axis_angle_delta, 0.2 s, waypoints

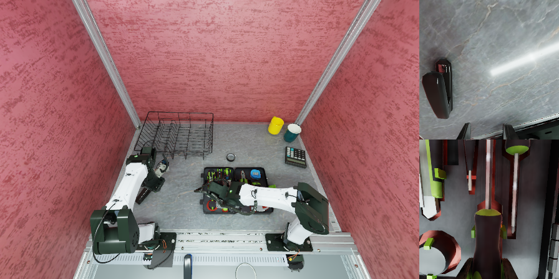R 169 -23 55, 28 3 -96, 0 -100 -3, 26. L 208 314 115, 0 1 -100, -42 -91 -1, 28. Camera -113 58 898, 62 0 -78, 1 -100 1

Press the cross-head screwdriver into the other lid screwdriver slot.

right position: 0.0 0.1 -0.3; rotation: -0.65 0.69 -0.32 0.7; gripper: 0.0
left position: 0.0 0.0 0.0; rotation: -0.08 1.00 0.00 0.1; gripper: 2.8
